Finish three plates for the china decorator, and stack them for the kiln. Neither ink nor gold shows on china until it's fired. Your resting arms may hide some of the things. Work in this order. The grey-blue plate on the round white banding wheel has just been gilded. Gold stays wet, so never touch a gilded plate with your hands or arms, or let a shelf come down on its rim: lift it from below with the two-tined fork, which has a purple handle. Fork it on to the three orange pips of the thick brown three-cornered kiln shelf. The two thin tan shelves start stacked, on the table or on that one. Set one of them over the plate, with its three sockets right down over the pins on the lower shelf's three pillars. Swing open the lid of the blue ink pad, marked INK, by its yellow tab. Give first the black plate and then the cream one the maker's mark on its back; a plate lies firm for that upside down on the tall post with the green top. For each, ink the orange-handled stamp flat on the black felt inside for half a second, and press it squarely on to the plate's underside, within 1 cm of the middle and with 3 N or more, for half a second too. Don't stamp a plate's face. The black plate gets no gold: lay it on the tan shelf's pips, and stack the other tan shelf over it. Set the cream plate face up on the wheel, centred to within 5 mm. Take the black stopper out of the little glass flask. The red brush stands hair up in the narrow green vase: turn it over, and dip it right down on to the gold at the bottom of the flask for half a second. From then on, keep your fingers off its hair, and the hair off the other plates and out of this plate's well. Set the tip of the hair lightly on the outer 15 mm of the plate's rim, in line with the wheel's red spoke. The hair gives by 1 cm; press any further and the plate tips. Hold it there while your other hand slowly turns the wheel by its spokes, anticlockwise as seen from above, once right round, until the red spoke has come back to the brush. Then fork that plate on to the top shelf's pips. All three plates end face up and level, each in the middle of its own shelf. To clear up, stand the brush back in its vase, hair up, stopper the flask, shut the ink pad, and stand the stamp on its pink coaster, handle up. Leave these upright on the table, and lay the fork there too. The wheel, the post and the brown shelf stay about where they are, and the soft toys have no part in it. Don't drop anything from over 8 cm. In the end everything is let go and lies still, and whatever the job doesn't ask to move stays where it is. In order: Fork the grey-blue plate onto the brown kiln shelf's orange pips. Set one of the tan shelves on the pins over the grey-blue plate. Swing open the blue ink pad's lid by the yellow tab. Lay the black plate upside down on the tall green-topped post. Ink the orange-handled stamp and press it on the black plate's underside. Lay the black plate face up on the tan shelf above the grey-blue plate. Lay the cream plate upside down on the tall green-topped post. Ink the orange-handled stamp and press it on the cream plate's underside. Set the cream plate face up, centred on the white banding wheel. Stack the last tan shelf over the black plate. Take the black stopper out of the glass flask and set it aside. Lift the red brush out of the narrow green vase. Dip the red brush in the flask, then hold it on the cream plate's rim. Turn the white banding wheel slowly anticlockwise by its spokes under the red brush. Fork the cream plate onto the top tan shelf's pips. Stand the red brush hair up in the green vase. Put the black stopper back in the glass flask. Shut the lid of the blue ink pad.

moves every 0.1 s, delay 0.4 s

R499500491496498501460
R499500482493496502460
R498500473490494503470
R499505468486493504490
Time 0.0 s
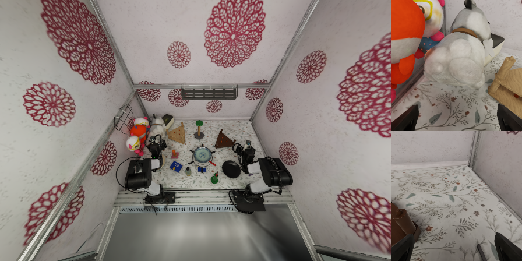C550 R605701378530528591595493471093 L414695386468528590594495535093

R498516465482493504495
R496523463479492504500
R494528461477491504500
R494528459477491504500
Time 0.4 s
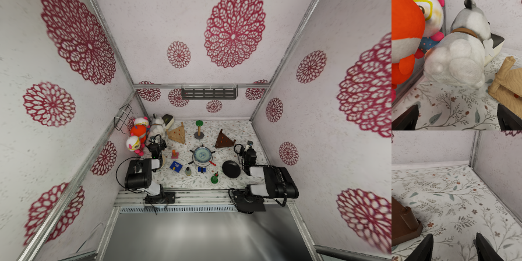C550 R605697373527530591596494473047 L414695386468528590594495535093

R493526458478490505500
R492522458479489505500
R491519459479488506500
R490516460480488506500
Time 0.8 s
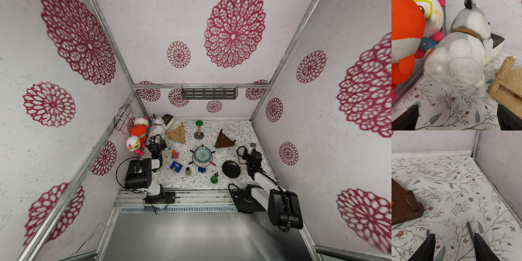C550 R606697364522542588598493479044 L414695386468528590594495535093

R490512461481488506500
R489510460482488506500
R489506459482489505500
R489502459483490505500
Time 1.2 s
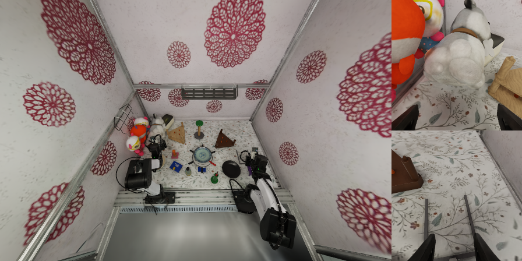C550 R607701352515557581599494486044 L414695386468528590594495535093

R491497462486492504500
R493494466488494503500
R490506477489493504500
R486519488489492504500
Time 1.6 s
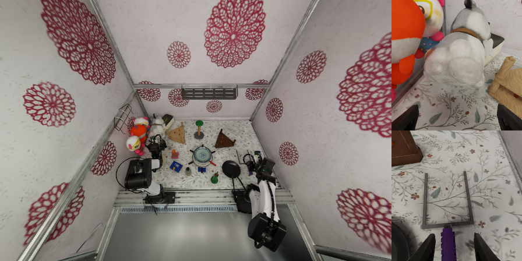C550 R608703340509570571600495491044 L414695386468528590594495535093

R487519494492493504500
R490514496495495503500
R496506497498498501500
R497504498
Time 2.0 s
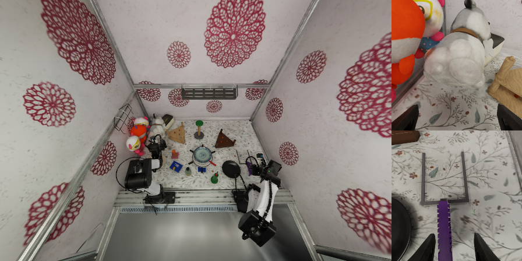C550 R609703331507578562600496493044 L414695386468528590594495535093

R497504498
R497504498
R497503498
R498501499
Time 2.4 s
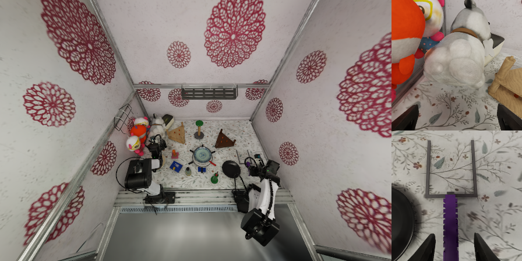C550 R606706331503581558600498498044 L414695386468528590594495535093

R498501499
R498501499
R498500499
hold
hold
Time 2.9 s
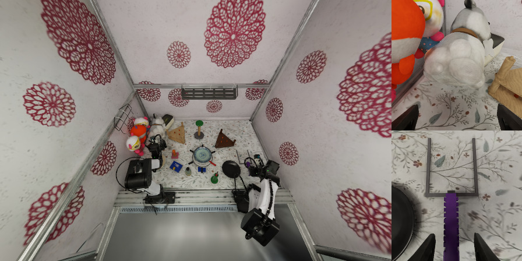C550 R606707330503582558600498498044 L414695386468528590594495535093

hold
hold
R502503508502501500500
R504507514503502499500
R504513519503502499500
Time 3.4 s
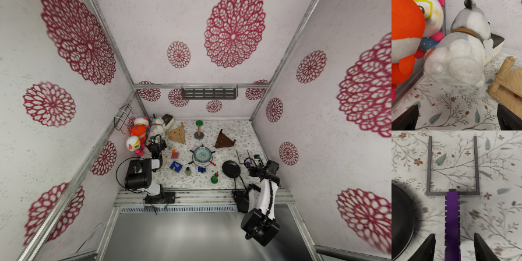C550 R606707330502582557600498499044 L414695386468528590594495535093

R506516521503503499500
R507515520502504499500
R508513519503504498500
R508507514503504498500
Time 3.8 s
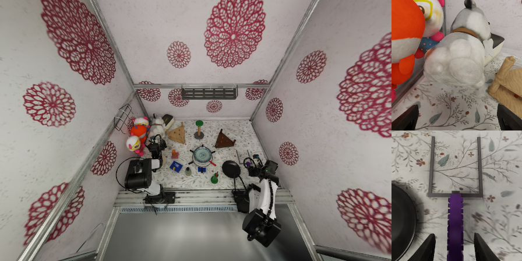C550 R605709331500582558600499501044 L414695386468528590594495535093

R508502509503504498500
R508498507503504498487
R506497505502503498487
R506499504501503498493
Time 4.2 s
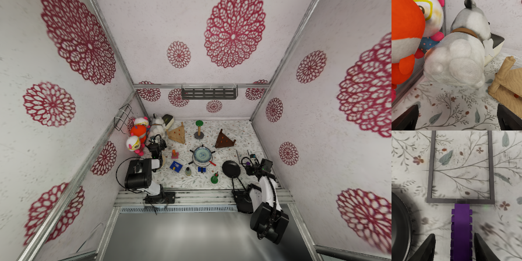C550 R603716335498583556600501502044 L414695386468528590594495535093

R505499503501503499500
R505499503501503499500
R505499503501503499500
R505499502
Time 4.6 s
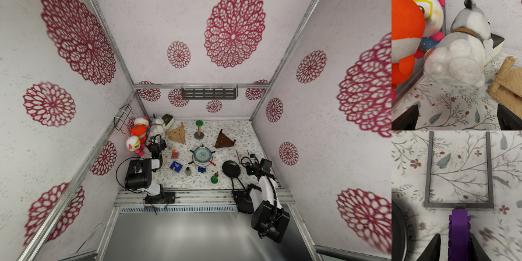C550 R604716336499582557600501501032 L414695386468528590594495535093

R504500501
R502500501500501500477
R501500500500501500477
R500500500500500500488
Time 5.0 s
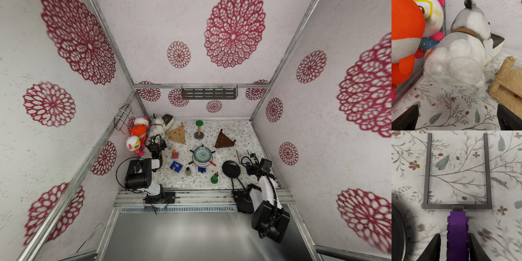C550 R604716337500582558600500500032 L414695386468528590594495535093

R501500500500500500489
R500500500500500500489
hold
hold
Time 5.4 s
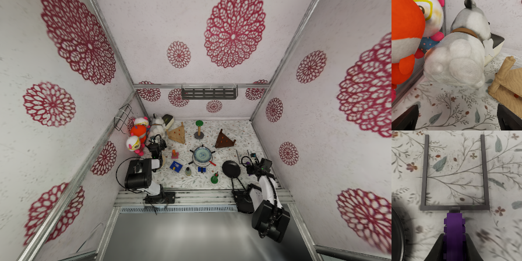C550 R605716337501581558600500499021 L414695386468528590594495535093

R499492497499500500490
R497485495498499501490
R497472494497498501490
R498463494496496501490
R502456494495490500490
R504456492494484501490
R507456490493477504490
R507457488493472508490
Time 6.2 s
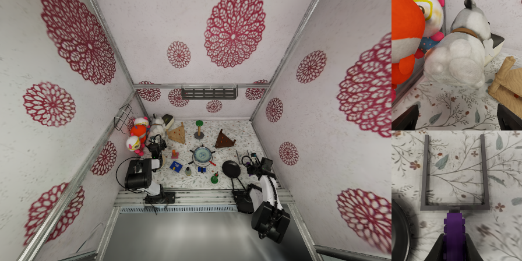C550 R604713336500583555600501499021 L414695386468528590594495535093

R507456488498470510490
R505456488503469512490
R492459482506465509490
R480462477509462506490
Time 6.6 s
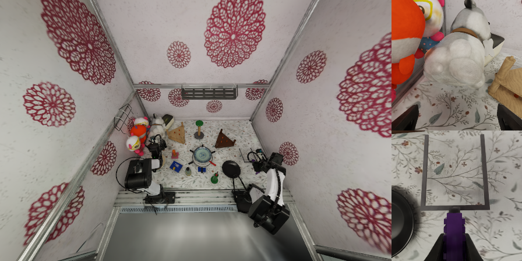C550 R611699335496587549600500507021 L414695386468528590594495535093

R458467480513459498490
R442471484516458492490
R427483488514467494490
R418496488510477499490
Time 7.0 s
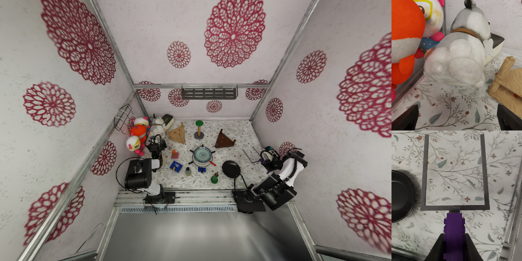C550 R620688331481588544595506530021 L414695386468528590594495535093

R415513481503484507490
R420523477499488511490
R433526476497492511490
R444525478496494510490
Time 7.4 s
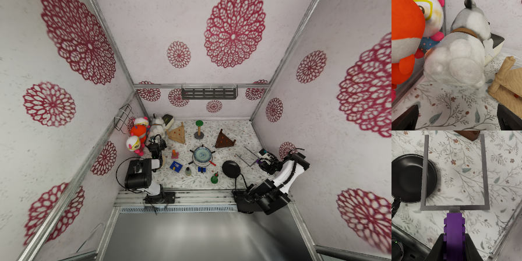C550 R607682327475586546578490562021 L414695386468528590594495535093

R459519486497497508490
R469515492497500507490
R478509498498503506490
R483504502499504505490
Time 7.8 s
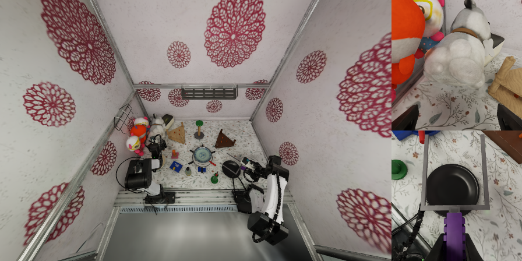C550 R582691319463584540563491577021 L414695386468528590594495535093

R486499506499505504490
R487497508500505504490
R486496511501505504490
R485496514501505503490
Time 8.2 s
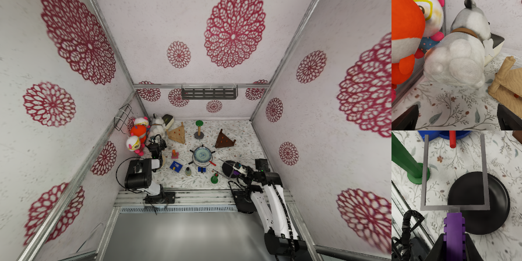C550 R571697315456583534556496583021 L414695386468528590594495535093

R484496514501503502490
R483497513500501502490
R489497511
R494496508502503502490
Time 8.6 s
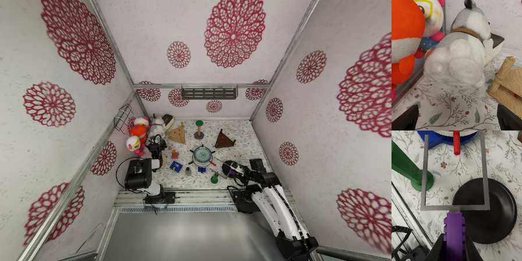C550 R566697316454583533557499582021 L414695386468528590594495535093

R497495506502502502490
R497496503502501502490
R497496502
R497496502
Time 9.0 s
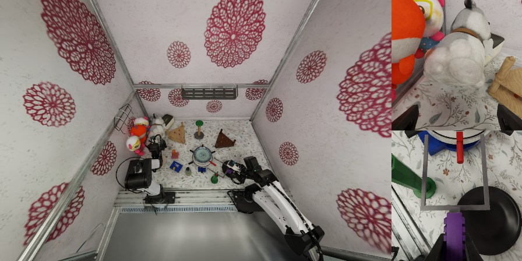C550 R562698318454583531556500583021 L414695386468528590594495535093

R497496501
R498497501
R499497501
R499498500
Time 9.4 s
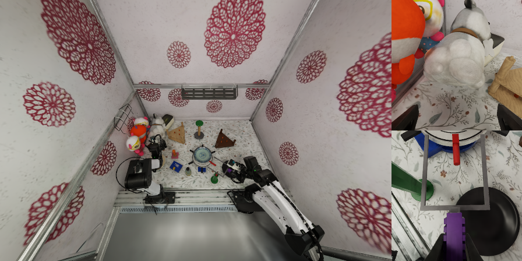C550 R562698319454583532558500581021 L414695386468528590594495535093

hold
hold
hold
hold
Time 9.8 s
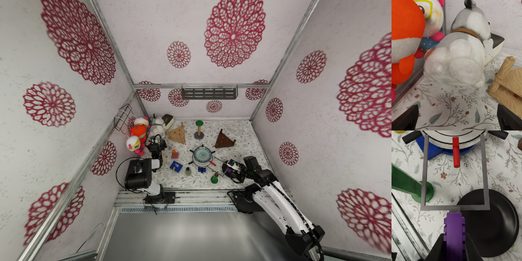C550 R562697319454582533558500581021 L414695386468528590594495535093

R495498505501500501490
R491497509501501501490
R488496512
R488497515
R486495518502504501490
